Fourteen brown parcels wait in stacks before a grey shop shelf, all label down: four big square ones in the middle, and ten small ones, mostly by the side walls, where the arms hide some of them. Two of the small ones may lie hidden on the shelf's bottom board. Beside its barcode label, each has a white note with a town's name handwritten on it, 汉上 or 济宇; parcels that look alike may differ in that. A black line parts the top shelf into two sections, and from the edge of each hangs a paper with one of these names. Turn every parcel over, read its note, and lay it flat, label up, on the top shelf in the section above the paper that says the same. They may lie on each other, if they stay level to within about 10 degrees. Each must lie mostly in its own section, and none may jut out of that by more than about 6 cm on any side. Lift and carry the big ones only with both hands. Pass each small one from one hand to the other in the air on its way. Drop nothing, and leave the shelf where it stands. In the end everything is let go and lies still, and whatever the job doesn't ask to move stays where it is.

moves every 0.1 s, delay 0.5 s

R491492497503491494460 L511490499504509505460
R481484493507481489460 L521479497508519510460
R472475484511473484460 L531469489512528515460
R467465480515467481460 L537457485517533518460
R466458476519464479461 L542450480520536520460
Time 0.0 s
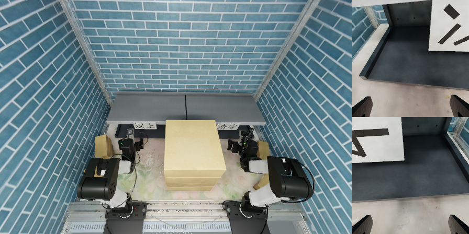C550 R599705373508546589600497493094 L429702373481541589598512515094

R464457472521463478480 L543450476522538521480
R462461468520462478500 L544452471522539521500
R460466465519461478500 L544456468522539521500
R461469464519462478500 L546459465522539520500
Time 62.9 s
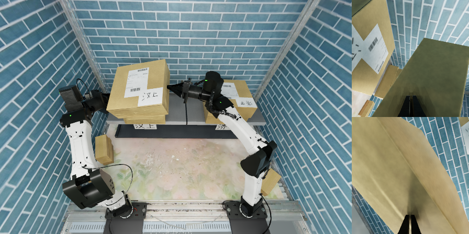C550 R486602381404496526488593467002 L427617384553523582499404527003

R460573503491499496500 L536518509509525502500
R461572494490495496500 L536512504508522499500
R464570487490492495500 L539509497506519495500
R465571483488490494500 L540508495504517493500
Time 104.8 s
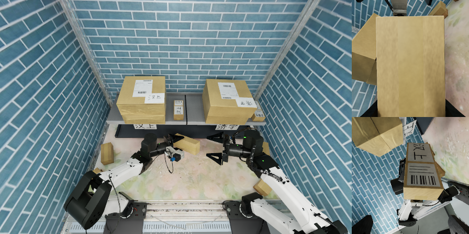C550 R534653332406522527509590456093 L509667346592516536504587451062

L499497499
hold
hold
L499502501
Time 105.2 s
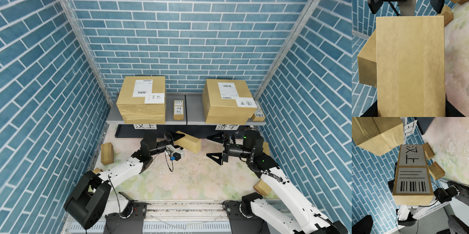C550 R534653332406522527509590457093 L510663346593510535507590456062

L499502501
L499502501
L499502501
L500502500
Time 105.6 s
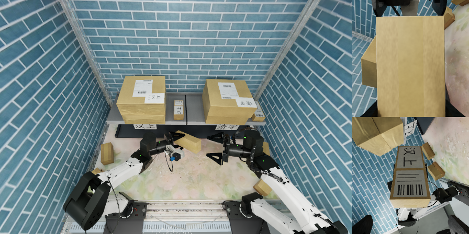C550 R534653332406522527509590457093 L510661346593509535507590458062

L500502500
L500502500
L499502501
R491497510502503502500 L500502501
R483494519504507503500 L500502500
R469498521503506503500 L500502500
R459502519502504502500 L500502501
R462507513499501501500 L499502501
R469508507498499500500 L500502500
R482502506 L500502500
R490496504 L500502500
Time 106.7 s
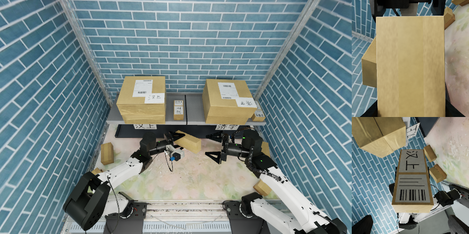C550 R531653335407521530507591459093 L510661346593509535507590458062

R495492504502501502500 L499502500
R496492503502501502500 L500502500
R496492502
R496493502
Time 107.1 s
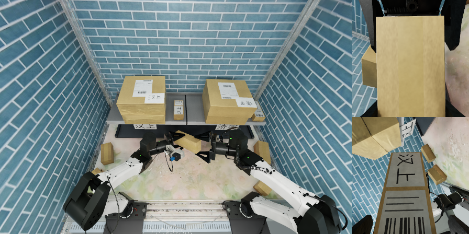C550 R520658337407523527510589456093 L510661346593509535507590458062

R496494502501500501460
R497495502501500501460 L500502500
R498495502501500501460
R499497500500500500460
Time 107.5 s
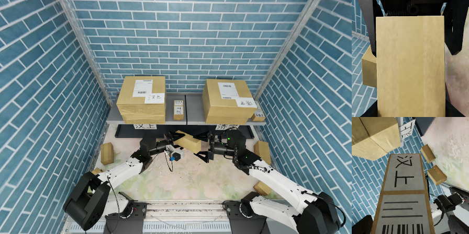C550 R519658337407523528509590456093 L510661346593509535507590458062

R499497500500500500460
R499497500500500500460
R499497500
R499498500
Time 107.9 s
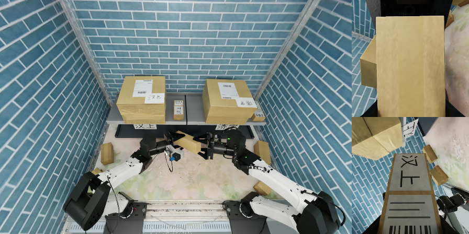C550 R519657338407522528508590457062 L510662345594509534507590457062

R499498500
R499498499
R499498499 L500500501501499501533
R499498499 L500500500501499501533
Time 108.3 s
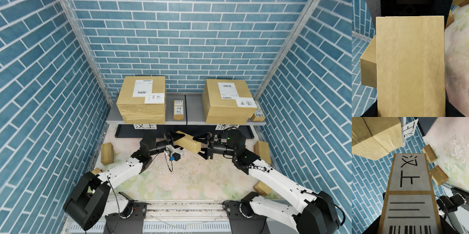C550 R519657338407522528508590457062 L510662345594509534507590457062

L500500500500499501528
R502500501
R502501502 L490506491495502501500
R502501501 L479511484490503502500
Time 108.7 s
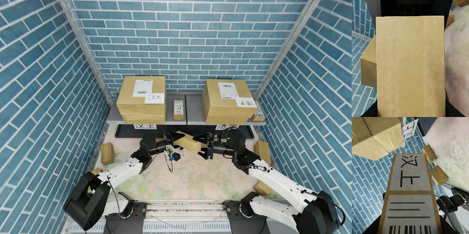C550 R518657338407522528509590457062 L510662346594509534507590456063

R513507501502502496490 L459515482482495502500
R525513501504504491490 L445520482475486501500
R521512507513507481490 L438523478468477498500
R512509510521508473490 L436528477462471496500
